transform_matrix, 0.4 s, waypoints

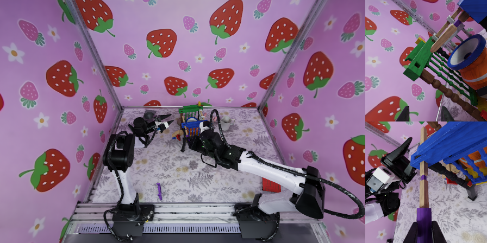R 279 26 257, 66 58 -47, 12 -70 -70, 15. L 453 131 220, 44 -89 11, -50 -34 -79, 34. Camera -124 55 882, 64 0 -77, 0 -100 -1
right matrix: 0.741 0.120 0.661 0.279 -0.406 -0.703 0.583 0.026 0.535 -0.701 -0.472 0.257; gripper: 0.015
left matrix: -0.742 -0.502 0.443 0.453 -0.299 -0.344 -0.890 0.131 0.600 -0.793 0.105 0.220; gripper: 0.034

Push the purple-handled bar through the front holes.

right matrix: 0.738 0.120 0.664 0.295 -0.407 -0.706 0.580 0.029 0.538 -0.698 -0.472 0.257; gripper: 0.000
left matrix: -0.742 -0.502 0.444 0.453 -0.299 -0.344 -0.890 0.131 0.600 -0.793 0.105 0.220
